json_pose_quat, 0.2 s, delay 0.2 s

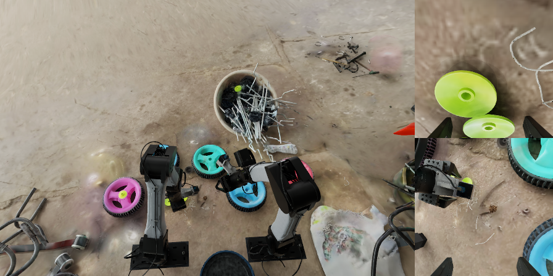R 270 -43 195, 14 57 -81, 52 -74 -43, 62. L 261 176 17, 2 1 -100, -95 -32 -2, 69. Camera -130 34 1160, 56 -2 -83, -6 -100 -1
{"right": {"position": [0.270, -0.043, 0.195], "rotation": [0.269, -0.921, -0.241, -0.144], "gripper": 0.062}, "left": {"position": [0.261, 0.176, 0.017], "rotation": [0.010, -0.814, 0.581, -0.004], "gripper": 0.069}}

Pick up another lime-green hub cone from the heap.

{"right": {"gripper": 0.061}, "left": {"position": [0.263, 0.176, 0.017], "rotation": [0.011, -0.815, 0.580, -0.006], "gripper": 0.070}}
